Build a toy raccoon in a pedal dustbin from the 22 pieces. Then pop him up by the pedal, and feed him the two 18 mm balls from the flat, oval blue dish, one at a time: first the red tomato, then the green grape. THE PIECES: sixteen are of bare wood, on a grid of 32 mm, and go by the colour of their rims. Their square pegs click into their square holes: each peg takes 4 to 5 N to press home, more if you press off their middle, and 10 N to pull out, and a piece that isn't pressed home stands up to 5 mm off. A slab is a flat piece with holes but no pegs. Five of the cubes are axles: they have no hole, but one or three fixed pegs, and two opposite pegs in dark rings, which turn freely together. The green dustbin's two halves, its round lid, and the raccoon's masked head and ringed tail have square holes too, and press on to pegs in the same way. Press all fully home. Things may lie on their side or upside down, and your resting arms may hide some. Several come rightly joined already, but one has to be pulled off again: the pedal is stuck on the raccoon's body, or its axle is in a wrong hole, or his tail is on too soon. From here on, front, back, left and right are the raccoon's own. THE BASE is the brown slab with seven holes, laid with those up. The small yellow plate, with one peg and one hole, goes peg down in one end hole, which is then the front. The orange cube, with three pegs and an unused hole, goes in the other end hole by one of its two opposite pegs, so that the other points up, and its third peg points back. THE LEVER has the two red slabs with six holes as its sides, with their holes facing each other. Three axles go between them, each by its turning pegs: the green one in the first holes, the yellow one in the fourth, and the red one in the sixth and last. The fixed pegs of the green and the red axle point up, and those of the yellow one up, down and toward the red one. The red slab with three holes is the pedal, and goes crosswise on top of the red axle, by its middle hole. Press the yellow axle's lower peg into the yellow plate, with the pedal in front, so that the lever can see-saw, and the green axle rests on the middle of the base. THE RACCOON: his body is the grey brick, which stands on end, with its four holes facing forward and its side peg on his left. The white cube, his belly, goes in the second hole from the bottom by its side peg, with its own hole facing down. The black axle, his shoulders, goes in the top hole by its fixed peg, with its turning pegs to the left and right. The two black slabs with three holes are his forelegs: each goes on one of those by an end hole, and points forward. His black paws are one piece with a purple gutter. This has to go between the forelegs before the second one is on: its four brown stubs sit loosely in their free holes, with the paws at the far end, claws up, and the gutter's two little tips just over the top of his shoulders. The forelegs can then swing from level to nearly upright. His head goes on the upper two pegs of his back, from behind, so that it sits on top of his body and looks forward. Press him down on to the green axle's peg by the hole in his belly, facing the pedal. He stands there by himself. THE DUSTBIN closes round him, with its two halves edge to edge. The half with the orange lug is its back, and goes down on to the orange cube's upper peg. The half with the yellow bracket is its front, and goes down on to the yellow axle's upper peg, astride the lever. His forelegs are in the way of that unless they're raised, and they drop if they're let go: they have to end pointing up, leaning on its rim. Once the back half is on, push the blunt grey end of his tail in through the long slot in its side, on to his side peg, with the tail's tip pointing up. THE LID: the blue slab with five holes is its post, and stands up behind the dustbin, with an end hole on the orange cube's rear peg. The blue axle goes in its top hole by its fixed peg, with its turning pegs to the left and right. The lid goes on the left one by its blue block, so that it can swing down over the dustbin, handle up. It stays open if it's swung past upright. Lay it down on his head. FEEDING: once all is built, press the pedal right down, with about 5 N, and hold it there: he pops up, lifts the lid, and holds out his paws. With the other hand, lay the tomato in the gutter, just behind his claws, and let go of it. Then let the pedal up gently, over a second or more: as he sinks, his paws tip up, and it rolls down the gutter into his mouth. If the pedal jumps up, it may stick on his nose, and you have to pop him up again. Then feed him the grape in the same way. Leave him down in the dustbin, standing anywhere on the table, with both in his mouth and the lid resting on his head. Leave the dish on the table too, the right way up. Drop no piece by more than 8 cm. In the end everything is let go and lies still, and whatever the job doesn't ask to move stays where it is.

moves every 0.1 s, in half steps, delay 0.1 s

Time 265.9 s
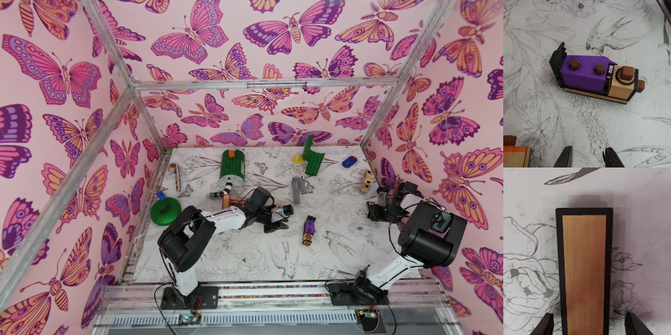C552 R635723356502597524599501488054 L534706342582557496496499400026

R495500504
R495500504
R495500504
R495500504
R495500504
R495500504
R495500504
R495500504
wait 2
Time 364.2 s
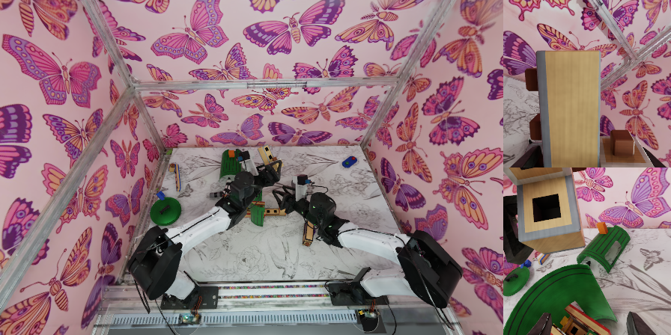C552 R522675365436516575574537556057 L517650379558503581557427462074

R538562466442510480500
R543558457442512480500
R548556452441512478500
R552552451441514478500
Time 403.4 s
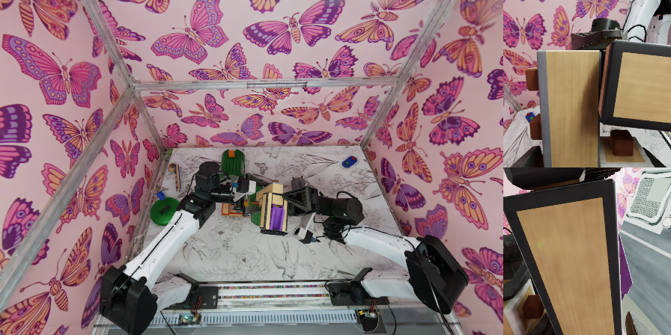C552 R515630329408460494540412475055 L511641337599510495492528404074

R497506497 L500506506495494504490
R497506497 L500506506495494504490
R497506497 L500506506494494502490
R497506497 L500506506494494502490
R497506497 L500506506495494504490
R498506499 L500506506495494504490
R498506501 L500506506495494504490
R500506500 L500506506494494502490
R498506499 L500506506494494502490
R498506499 L500506506495494504490
R498506501 L500506506495494504490
R500506500 L500506506495494504490
R500506500 L500506506494494502490
R498506501 L500506506494494502490
R498506501 L500506506496494501490
R498506499 L500506506496494501490
R499506498 L500506506496494501490
R500506500 L500506506496494501490
R500506500 L500506506496494501490
R498506499 L500506506496494501490
R498506499 L501506504
R498506501 L501504502
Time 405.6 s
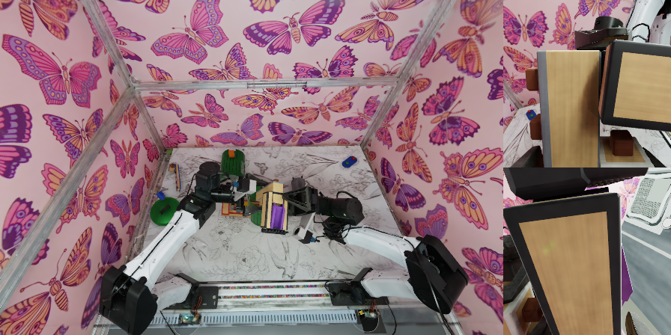C552 R515630329408460494540412474055 L511642337599510496494527404074

R500506500
R500506500
R498506501
R507510502 L491498499
R516512504 L485494498
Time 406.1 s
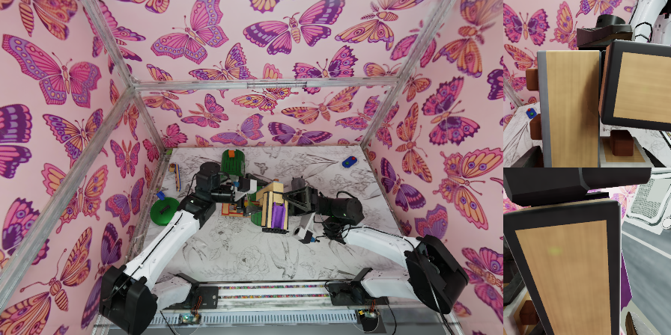C552 R515630329408460494540412474055 L511642338599510497494526404074

R521516502 L474488497
R525520499 L465486496
R521524494498496494500 L456484494
R519524492498496494500 L453478491
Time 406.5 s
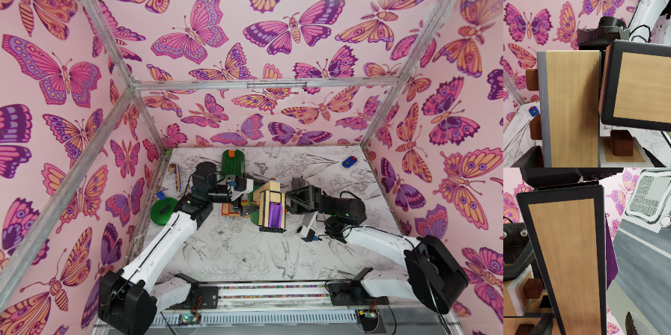C552 R518630330409460495540412473055 L508641338599510499496525403074

R510492493499496496500 L467478489502506499490
R505460494499496496500 L481478487504508499490
R503430491499494496500 L492484486504508499490
R502408487 L495488489502506499490
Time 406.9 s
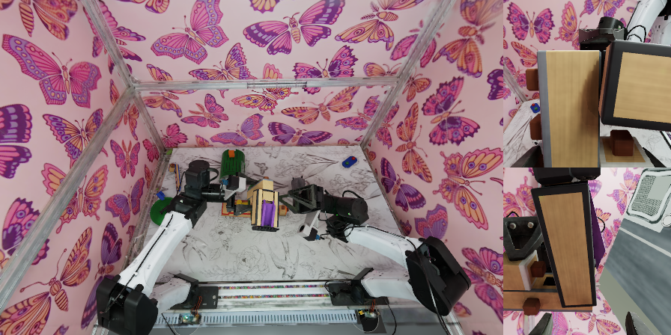C552 R519628331408460495539412473055 L504640338599511499496525403074

R502418487494494495500 L493486492
R494444506476496491500 L494484494
R487462525460496487500 L494482494504504499490
R481478541447498485500 L494482494506504498490
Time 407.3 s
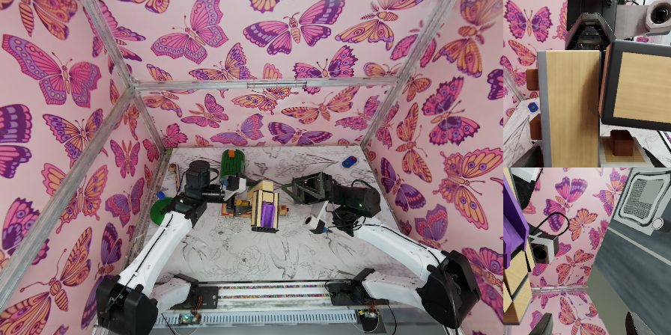C552 R520613330409459494541413472055 L503641337599511498496524403074

R482486550440500487500 L494482495506504498490
R482494551436502488500 L494484495503504497490
R482498551434502489500 L494484495
R484500549434502489500 L503486503513498500490
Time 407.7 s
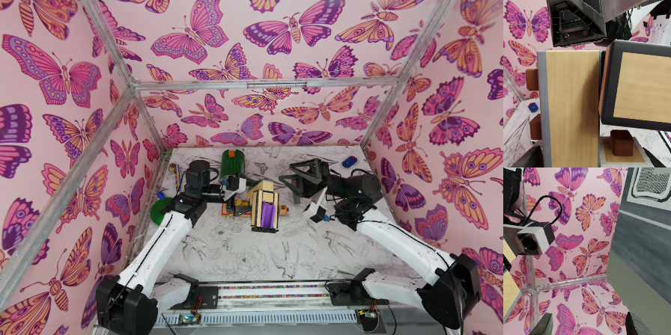C552 R518608336407463504536407493055 L503641337599512498496524403074

R483502547434504489500 L510488514520494502490
R482508545434504489500 L519490528531486507490
R482514543434504489500 L525488540540478509490
R484520543434504489500 L526486553547472511490
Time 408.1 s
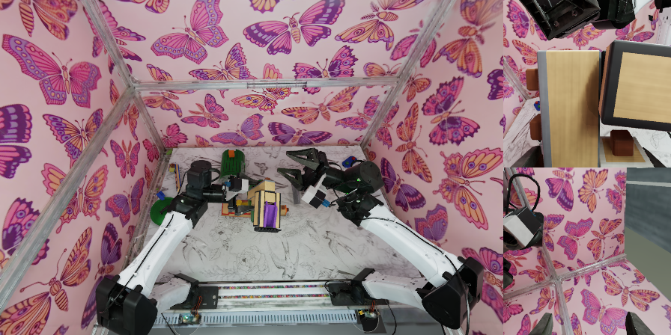C552 R516605343406469516534408518055 L505641339599514503498530405074

R487522540434506489500 L523488562550468512490
R490522535434506489500 L520486567550466512490
R492522528436506490500 L519482569552464511490
R495524525436508490500 L520476567553464511490
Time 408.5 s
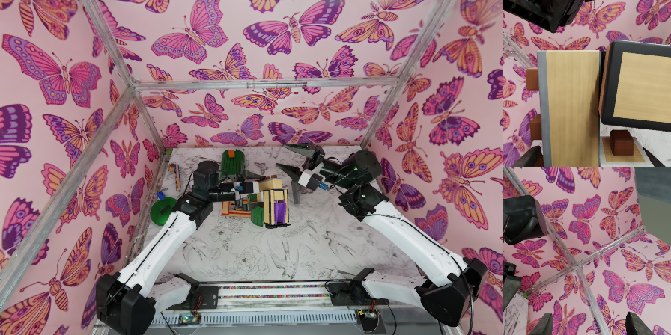C552 R515605348406477526532414539055 L509642344597518516506546411074

R498528521436508490500 L522470566556464512490
R499530517436510490500 L529470560557468510490
R502532514436510490500 L535468554559472509490
R505536509436512490500 L544472543558480505490
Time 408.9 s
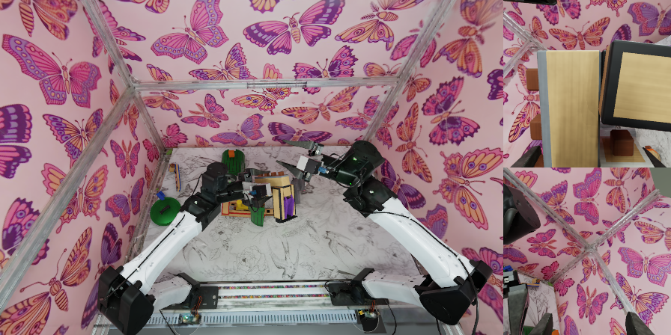C552 R516606352408490537532428561055 L514643351592520535513566426074

R508538506438512490500 L552476532557484503490
R511540501438514490500 L555482521554490500490
R513540496439514491500 L555488510552492499490
R518540490441516491500 L550492506545494497490
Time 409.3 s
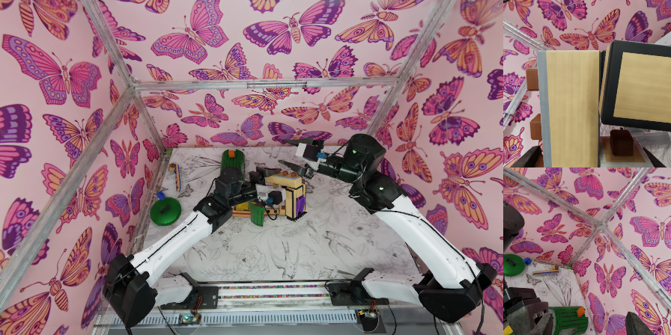C552 R518608354411505545535445576055 L523643352590515542513581443074

R521540487441516491500 L545490503543494495490
R524540482443516490500 L536484502538494493490
R527542479443518490500 L532482501536494493490
R532546474442520488500 L523480501531494493490
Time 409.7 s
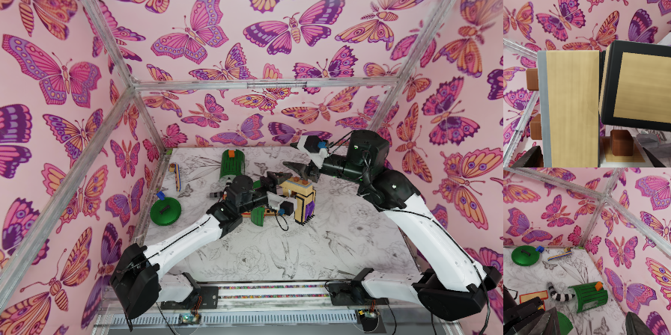C552 R522611354417521551542464583055 L531645350590509542512589456074

R534546469442520488500 L520480502527496494490
R539546463444522488500 L511482507519496494490
R542548460444522488500 L505484509515496495490
R545548455446524487500 L501486510511496495490
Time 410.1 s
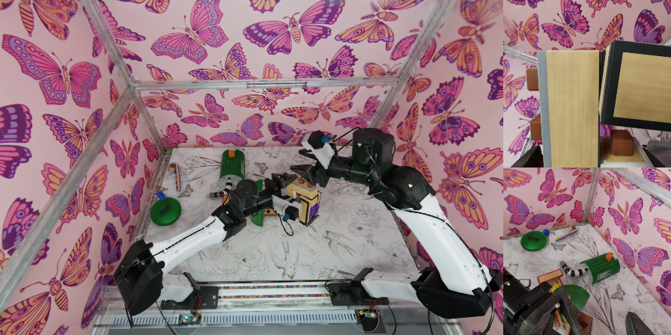C552 R529615351425538554552482584055 L534645349590504543513592464074

R549546454448524487500 L500488508509496495490
R547544450452524487500 L500490508507496496490
R547542450456522486500 L502492508508496498490
R546540451459520488500 L502492508508496498490
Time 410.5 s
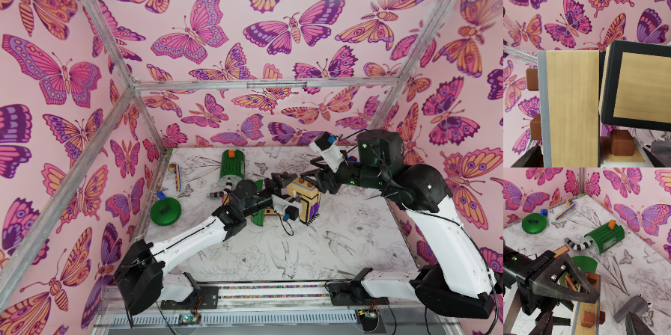C552 R536619345435554554562497578055 L534644349590503543513593465074

R544534453463520488500 L502492508508496498490
R539532457468518491500 L500492508507498496490
R532530461472514492500 L500492508505498496490
R520524469479510494500 L502492508505498496490
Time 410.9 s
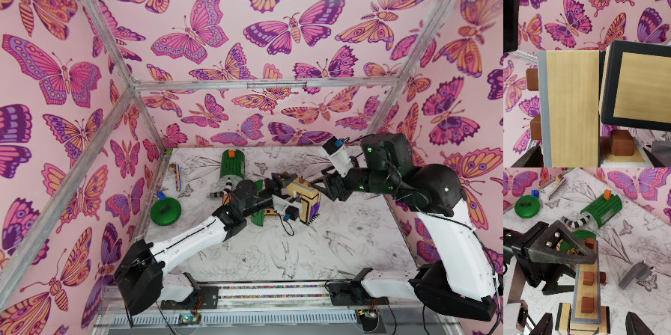C552 R543622340444564552570503571055 L534644349590503544513593466074

R506520479484504496500 L500492508506498498490
R495518489489502499500 L500492508506498498490
R489520497492500500500 L502492508506498498490
R485520500494498502500 L502492508506498498490
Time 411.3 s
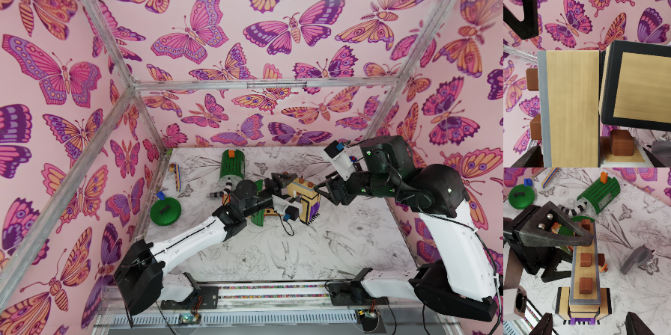C552 R546625338449570550574506567055 L534644349590503544514593466074

R482522501 L502492508505498496490
R480518504 L502492508506498498490
R478510505502496506500 L500492508506498498490
R482502503502496508500 L502492508506498498490
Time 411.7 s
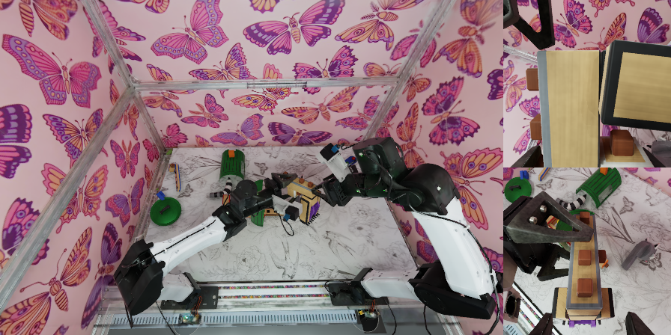C552 R545629338451573547575507566055 L534644349590503544514593466074

R485496498502496508500 L502492508506498498490
R486492496502496508500 L500492508505498496490
R488492495502496508500 L502492508506498498490
R488492495502496508500 L502492508506498498490
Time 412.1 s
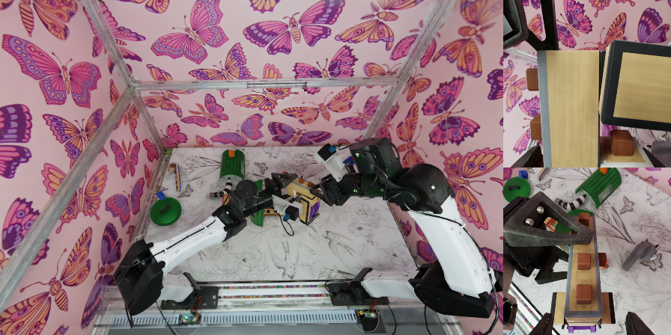C552 R544630339451573548575507566055 L534644349590503544514593466074

R488492495502496508500 L500492508506498498490
R488494495502496506500 L500492508505498496490
R490494495502496506500 L502492508506498498490
R490494495502496506500 L502492508506498498490
R490494495502496506500 L500492508506498498490
R490494495502496506500 L502492508505498496490
R490494495502496506500 L502492508506498498490
R488494493502496506500 L500492508506498498490
R488494493502496506500 L500492508506498498490
R490494495502496506500 L502492508506498498490
R493494496502496506500 L502492508505498496490
R495494497502496506500 L500492508505498496490
R495496497502496506500 L500492508506498498490
R495496497 L502492508506498498490
R494496495501496504500 L502492508506498498490
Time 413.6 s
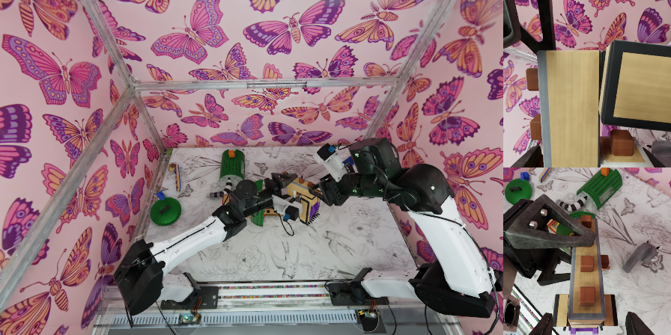C552 R543630339450573548574507566055 L534644349590503544514593466074

R494496495501496504500 L502492508505498496490
R494496495 L502492508505498496490
R494496495 L500492508506498498490
R494496495 L502492508506498498490
R497496497 L502492508505498496490
R497496497 L502492508505498496490
R497496497 L500492508505498496490
R495496497 L502492508506498498490
R494496495 L502492508506498498490
R494496495 L500492508505498496490
R497496497 L500492508506498498490
R497496497 L502492508506498498490
R497496497 L500492508505498496490
R494496495 L502492508505498496490
R494496495 L502492508506498498490
R494496495 L502492508506498498490
R495498497 L500492508505498496490
R495498497 L500492508506498498490
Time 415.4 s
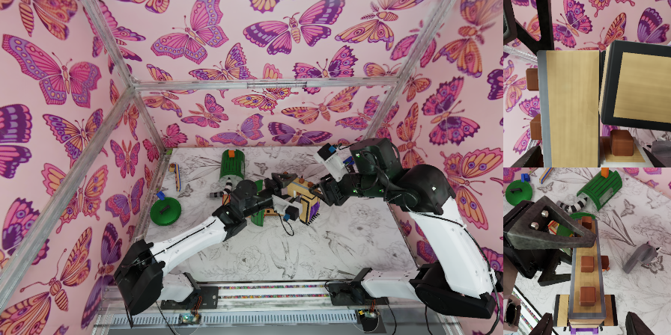C552 R543629339450572548574507567056 L534644349590503544514593466074

R495498497 L502492508505498496490
R495498497 L502492508506498498490
R495498497 L500492508506498498490
R495498497 L500492508505498496490
R497500497 L502492508505498496490
L502492508506498498490
L500492508506498498490
L500492508505498496490
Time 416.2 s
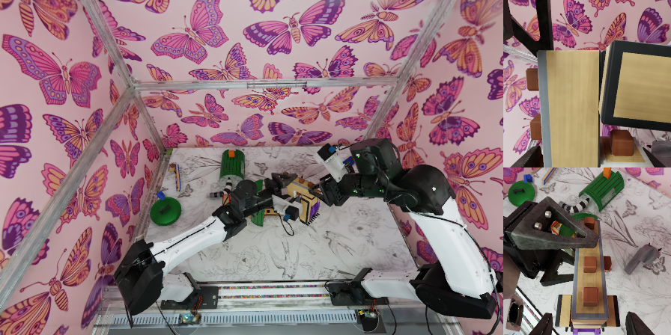C552 R543629339449572548574508567056 L534644349590503544514593466074

L502492508505498496490
L502492508505498496490
L500492508506498498490
L500492508506498498490
L500492508505498496490
L500492508505498496490
L502492508505498496490
L502492508506498498490
L500492508506498498490
L500492508505498496490
L501490510507496496490
L502486512509496495490
L502488512509496495490
L502488512509496495490
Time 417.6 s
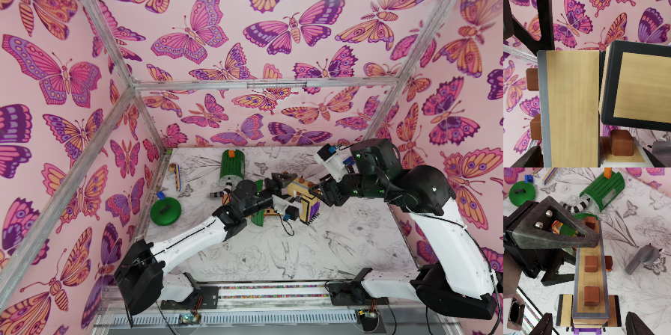C552 R543629338448571547573508567056 L534644349590502544514593466074

L501488510510496497490
L501488510510496497490
L501490510508496498490
L501490510507496496490
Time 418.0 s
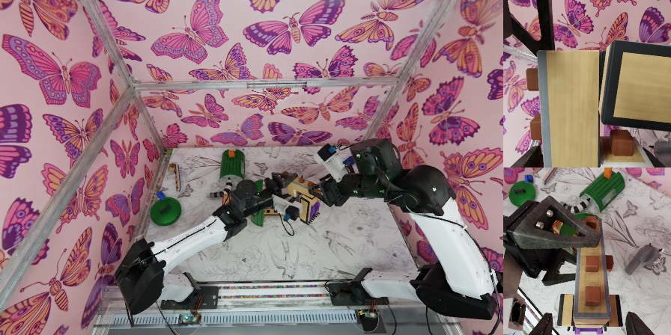C552 R543629338448571547573508567056 L534644350590502544514593467074

L501490510507496496490
L501490510507496496490
L500490508507498496490
L500492508505498496490
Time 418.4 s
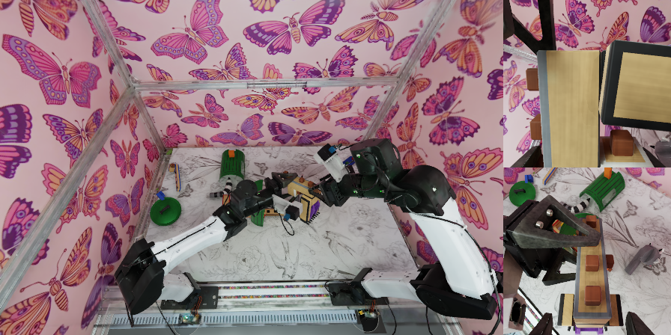C552 R543629338448571547573508567056 L534644350590502544514593467074

L500492508506498498490
L500492508506498498490
L500492508506498498490
L500492508506498498490
L500492508506498498490
L500492508505498496490
L502490506505498496490
L501488504
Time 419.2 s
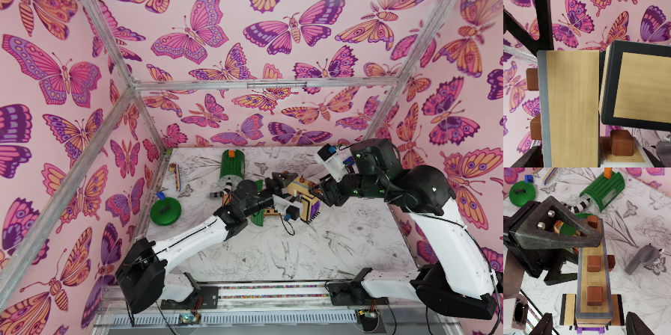C552 R543629338448571547573508567056 L535644350590501544514594468074

L499490502
L499490502
L499492502
L499492502
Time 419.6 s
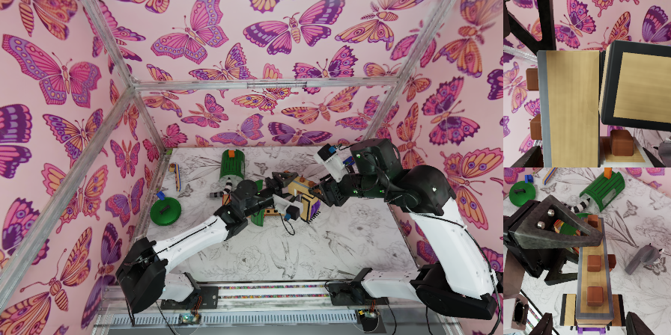C552 R543629338448571547573508567056 L535643350590500544515594469074

L497494505
L497494505
L497494505
L499494502
L499494502
L499494502
L499496502
L499496502
R495512510501502502500 L499496502
R491524519501504504500 L499496502
R487530525502504506500 L499496502
R485522526504502507500 L499496502
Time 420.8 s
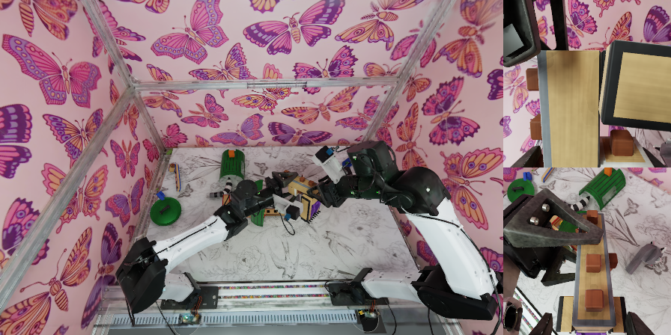C552 R542633339449572547573508567056 L535643350590500544515594470074

R485508526505502509500
R486500521504502507500
R486498515504502507500
R485504513
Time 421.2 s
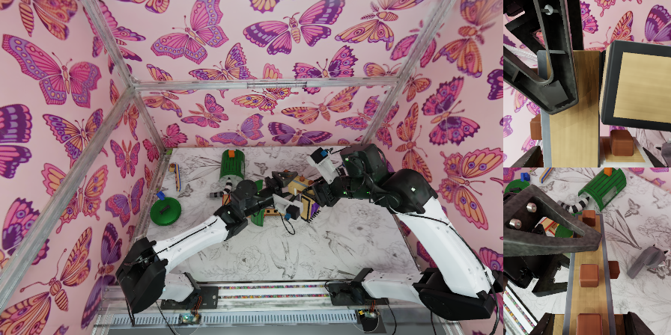C552 R540636342448571548574509567056 L535643350589499545516594470074

R486508510
R488506510
R488504510
R488504510
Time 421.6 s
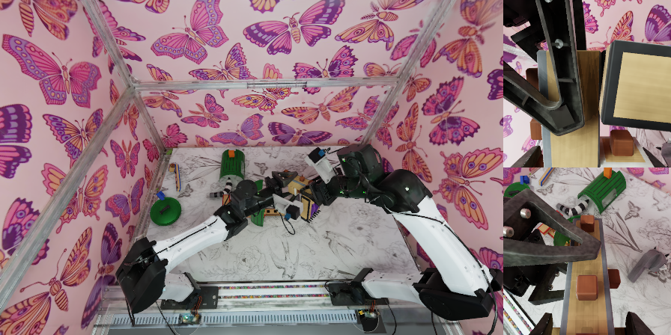C552 R539638344448570548574509567056 L535643350589499545516594470074

R492502507
R493500504
R495502504
R494502502
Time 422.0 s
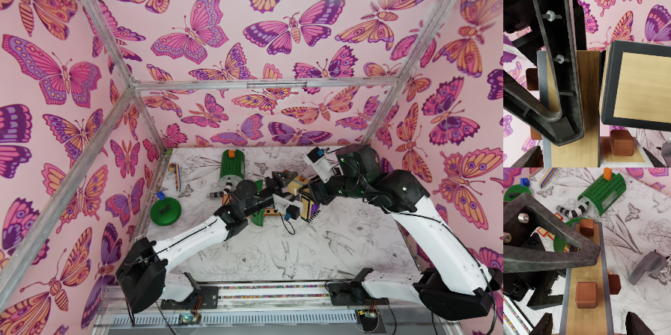C552 R538638345447570549574509567056 L535643350589499545516594470074

R496500501
R496500501
hold
hold
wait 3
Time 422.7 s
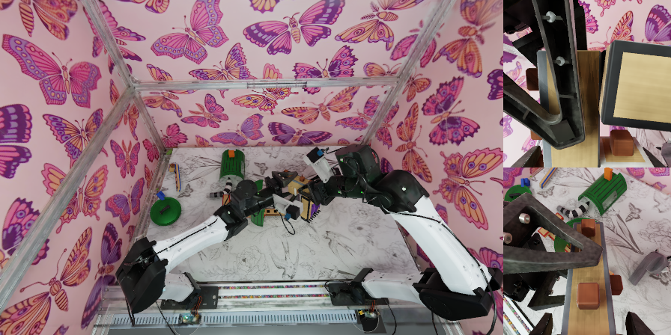C552 R538638344447570548574510567056 L535643350589499545516594470074

hold
hold
hold
R499502502499498498460
